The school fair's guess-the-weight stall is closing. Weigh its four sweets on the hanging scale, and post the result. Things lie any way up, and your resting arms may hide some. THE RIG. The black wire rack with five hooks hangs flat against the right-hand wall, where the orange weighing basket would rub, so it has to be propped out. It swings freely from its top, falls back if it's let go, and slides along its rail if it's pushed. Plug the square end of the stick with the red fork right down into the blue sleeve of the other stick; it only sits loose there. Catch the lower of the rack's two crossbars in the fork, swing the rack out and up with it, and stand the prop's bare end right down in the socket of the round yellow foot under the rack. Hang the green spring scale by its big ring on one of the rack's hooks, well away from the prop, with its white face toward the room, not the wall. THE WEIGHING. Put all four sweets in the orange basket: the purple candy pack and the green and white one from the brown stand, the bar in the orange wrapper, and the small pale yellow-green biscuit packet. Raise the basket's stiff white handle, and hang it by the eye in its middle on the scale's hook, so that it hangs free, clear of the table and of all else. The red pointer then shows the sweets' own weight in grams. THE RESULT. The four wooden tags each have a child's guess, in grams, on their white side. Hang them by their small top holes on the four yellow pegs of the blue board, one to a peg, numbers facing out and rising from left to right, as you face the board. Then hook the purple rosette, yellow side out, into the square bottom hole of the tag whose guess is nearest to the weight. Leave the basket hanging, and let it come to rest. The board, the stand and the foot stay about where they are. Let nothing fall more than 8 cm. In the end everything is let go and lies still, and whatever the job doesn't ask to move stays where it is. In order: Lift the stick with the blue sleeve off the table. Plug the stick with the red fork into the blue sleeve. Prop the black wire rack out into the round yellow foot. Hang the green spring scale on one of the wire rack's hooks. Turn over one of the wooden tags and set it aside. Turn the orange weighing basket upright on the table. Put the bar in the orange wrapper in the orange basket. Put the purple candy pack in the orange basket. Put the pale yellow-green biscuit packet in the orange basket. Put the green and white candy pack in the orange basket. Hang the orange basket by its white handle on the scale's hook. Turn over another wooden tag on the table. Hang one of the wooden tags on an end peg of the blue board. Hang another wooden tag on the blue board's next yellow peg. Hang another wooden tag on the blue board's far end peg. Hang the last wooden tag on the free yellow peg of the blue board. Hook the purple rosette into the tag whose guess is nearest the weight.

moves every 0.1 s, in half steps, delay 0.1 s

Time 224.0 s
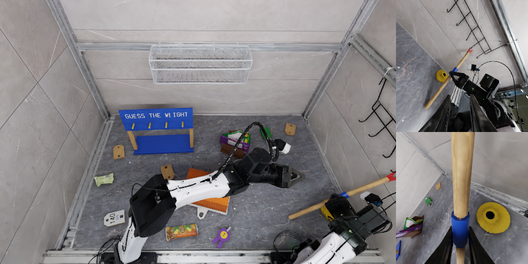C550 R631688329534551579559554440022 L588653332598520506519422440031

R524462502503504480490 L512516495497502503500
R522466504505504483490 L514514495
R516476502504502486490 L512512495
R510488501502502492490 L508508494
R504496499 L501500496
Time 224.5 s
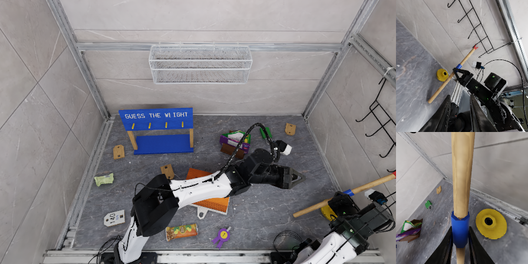C550 R634683330539546580562551440022 L590655332598522505520422441031

L501496498
L500496500
L500496500
hold
hold
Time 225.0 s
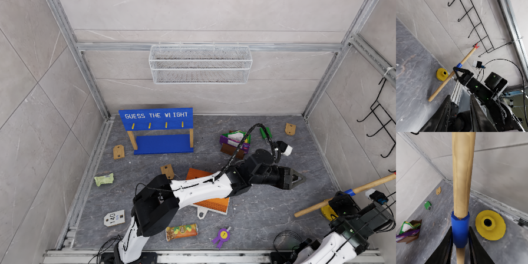C550 R635683330539546580563550440022 L590655332598522505520422441031

hold
R499498502503502497490
R501494504508506494490
R505494505511508490490
R505502505512510493490
R510508503512512495490
R512508503511512497490
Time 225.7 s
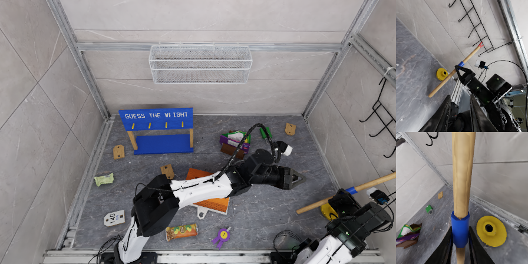C550 R635680331545537581565548442022 L590655332598522505520422441031

R516500500509510498490
R521494499506508502490
R521492499501506502490
R521490499
R506482502
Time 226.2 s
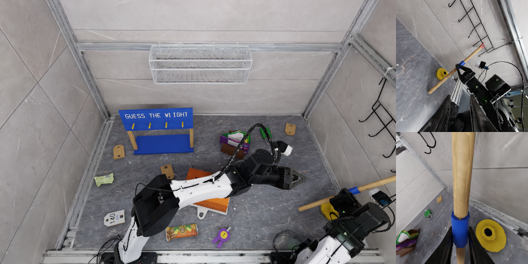C550 R638678331549535580563549440022 L590655332598522505520422441031

R491480504
R481490503
R477500502
R480510497500502506490
R481512495498504508490
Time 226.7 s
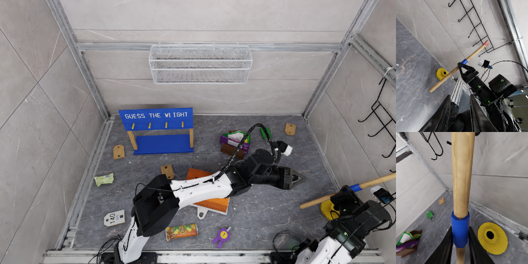C550 R636674332549531581566548442022 L590655332598522505520422441031

R481514495498504508490
R480518497496504507490
R487520494496504507490
R495520495496506509490
R500522494496506509490
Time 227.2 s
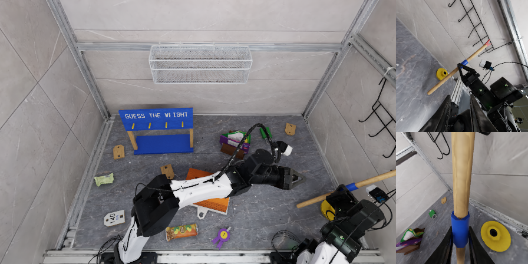C550 R633673332549530582567547443022 L590655332598522505520422441031

R499520496497504510490
R499518498498502508490
R499516498498502508490
R499516498498502506490
R499514498
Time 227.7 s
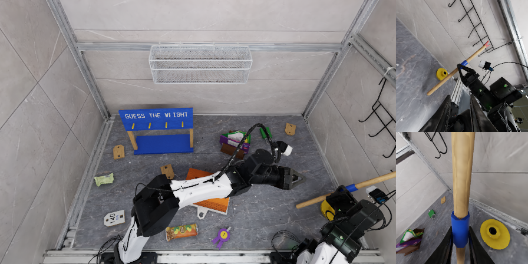C550 R633674331549532581565549441022 L590655332598522505520422441031

R498512499
R500512500
R499510502
R499506502
hold
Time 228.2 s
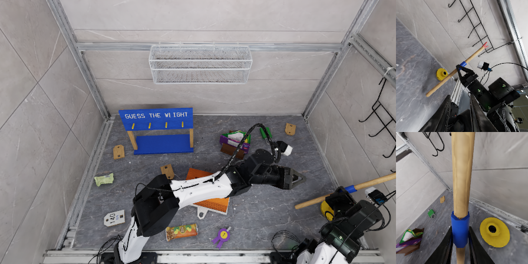C550 R633675331549533581564549441022 L590655332598521505520422441031

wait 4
R511502499
R521504499499500502490
R531504500
R532498502
R517496507503494495490
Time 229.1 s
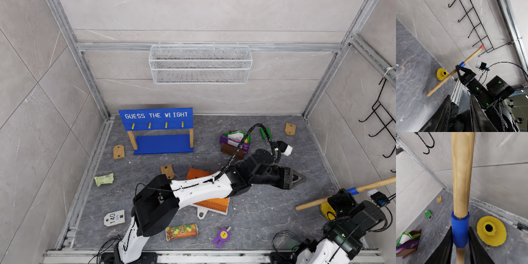C550 R637679330550538578559551437022 L590655332598521505520422441031

R506498510506492491490
R492502508506492491490
R488506507504494493490
R486500507504494493490
R490494506504496493490
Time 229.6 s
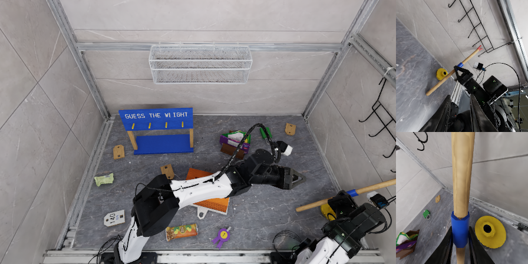C550 R636682331549536579561551439022 L590655332598521505520422441031

R495496503503498495490
R496498501503500495490
R494502500
R492502500
R496498501
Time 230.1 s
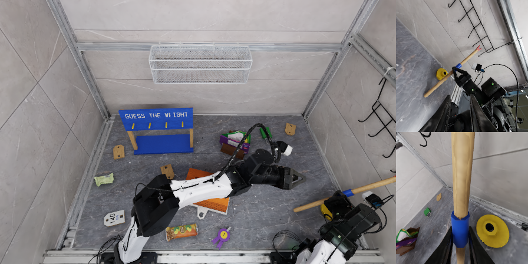C550 R634683331548535580562551440022 L590655332598521505520422441031

hold
hold
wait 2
R509492498
R518484496
R524476496
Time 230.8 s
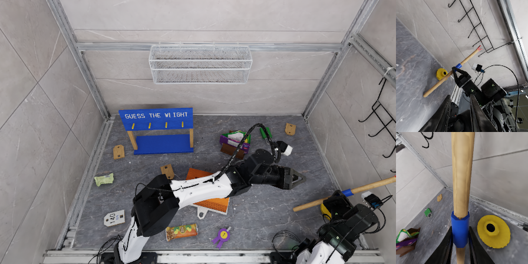C550 R635684331548534580562551441022 L590655332598521505520422441031

R525466498
R522454502500496492490
R519444507503494488490
R508442508505494489490
R496446509505494489490
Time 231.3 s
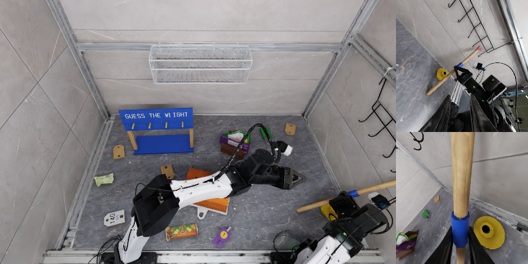C550 R639682330549537578559551438022 L590655332598521505520422441031

R484454506504494491490
R480464505502496492490
R479468503502498494490
R487472501
R490476497
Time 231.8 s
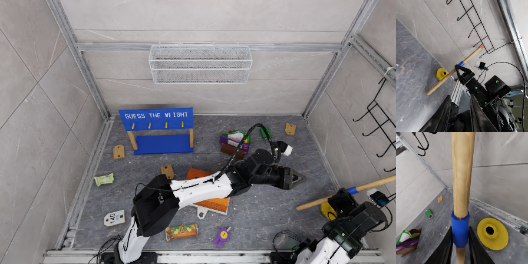C550 R635679331548535580563550441022 L590655332598521505520422441031

R491476496501502496490
R486474498
R486474498
R492476498
R499476498
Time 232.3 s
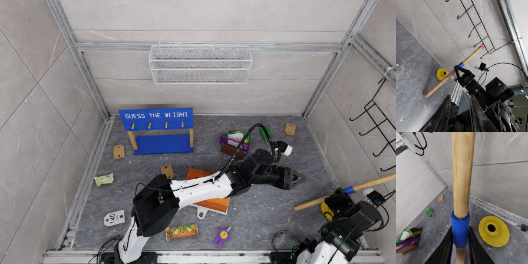C550 R633679331549535580563549440022 L590655332598521505520422441031

R501476496
R501476498
R500474500
R500474500
R500474500503500495490
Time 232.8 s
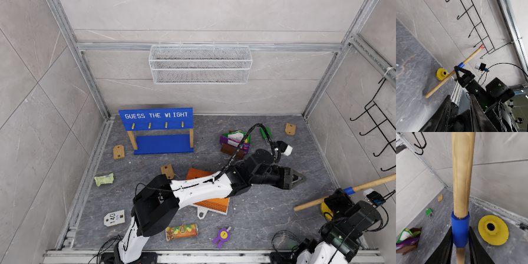C550 R633678331549535580563549440022 L590655332598521505520422441031

R500482500
R500490500
hold
hold
hold
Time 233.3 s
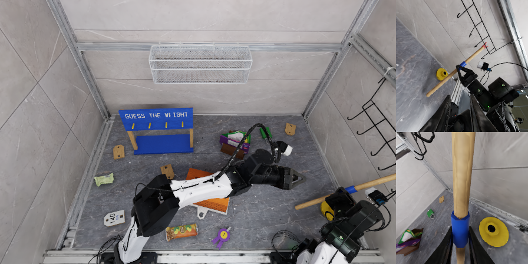C550 R633676331550534580563549440022 L590655332598521505520422441031

R488496497501500496490
R477494494500500494490
R469492494501500490490
R470494494499502489490
R481496493498506485490
R488494491496508482490
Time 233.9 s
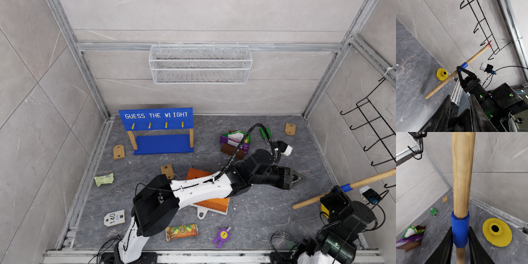C550 R626672331549527583570545444022 L590655332598521505520422441031

R505486489497510470490
R517482490496510462490
R536476491496510453490
R544470497497508448490
R549468501497504448490
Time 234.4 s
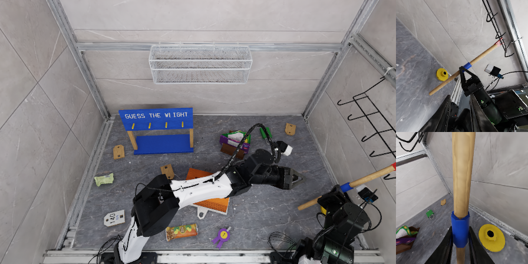C550 R629668329558518579574529439022 L590655332598521505520422441031

R544462507501498449490
R535468516502490455490
R528474520501486457490
R522478518502486461490
R516478517503486464490
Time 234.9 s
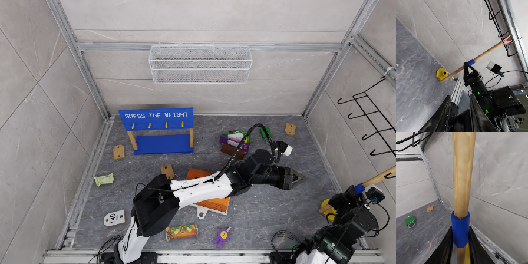C550 R639666328564508577576511436022 L590655332598521505520422441031

R509478515506488470490
R507480514505488474490
R505484512504490476490
R508488510502490476490
R508494508502492478490
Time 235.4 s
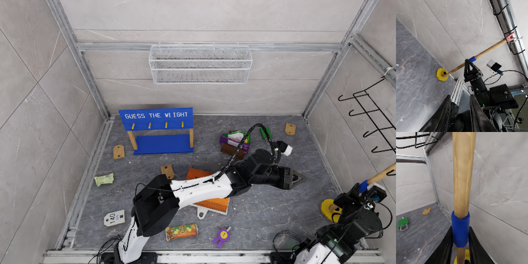C550 R642664329562500578578504438022 L590655332598521505520422441031

R509496506502492478490
R505494505503492480490
R499494504502494484490
R495492505502494486490
R493494504503494488490
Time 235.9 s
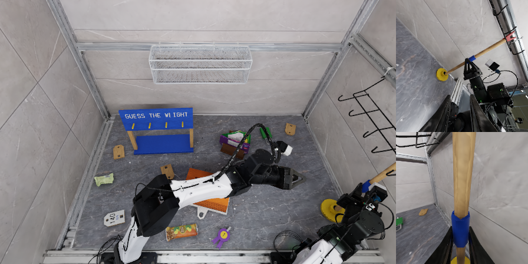C550 R645664329562497579579499438022 L590655332598521505520422441031

R493494502503494490490
R493496504503494490490
R490494506503494490490
R490492506503494490490
R490490506500494492490
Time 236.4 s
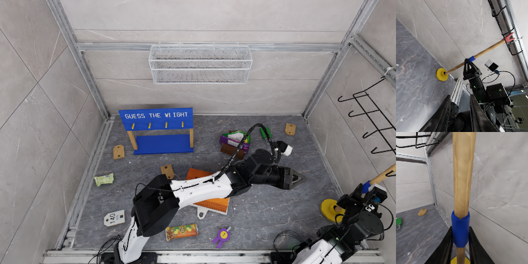C550 R645664329562496578578499438022 L590655332598521505520422441031

R490488506500494492490
R490492506500494494490
R492496506499494496490
R493498504497496497490
R493500504497496497490
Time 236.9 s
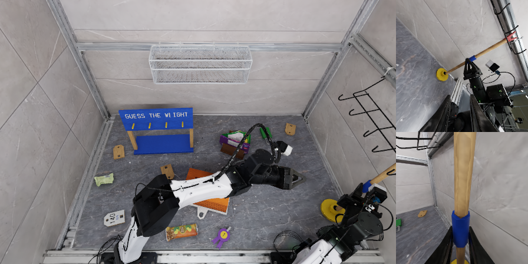C550 R645663329562493578579498438022 L590655332598521505520422441031

R495502505
R497506505
R494504507499496498490
R492502508501496496490
R494504509503496495490
R494504507505496495490
R497502503503498495490
R498502501503498495490
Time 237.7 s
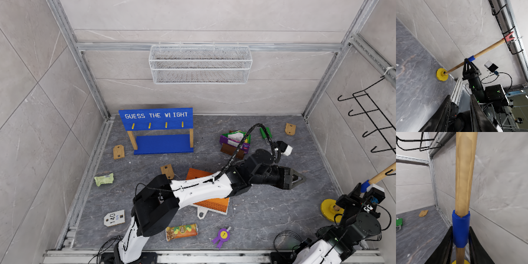C550 R644665330561492579579498439022 L590655332598521505520422441031

R499508502
R499516502
R501516502502498499490
R502522501
R502526501
